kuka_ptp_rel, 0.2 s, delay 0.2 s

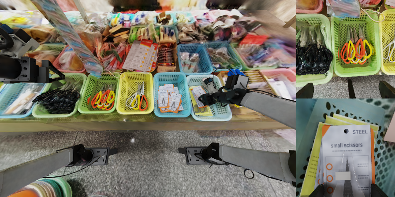R joints -18 86 42 -19 -12 -36, 324 -375 67, 49 7 -87, 33 -94 11, 64. L joints 13 78 99 -85 7 12, 277 353 328, 47 -2 -88, -2 -100 2, 92. Camera 54 -11 575, 46 0 -89, -1 -100 -1

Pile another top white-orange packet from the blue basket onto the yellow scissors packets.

R: PTP_REL {A1 0.03, A2 -1.29, A3 -0.44, A4 0.26, A5 -0.15, A6 0.36}
R: GRIP(74.7)
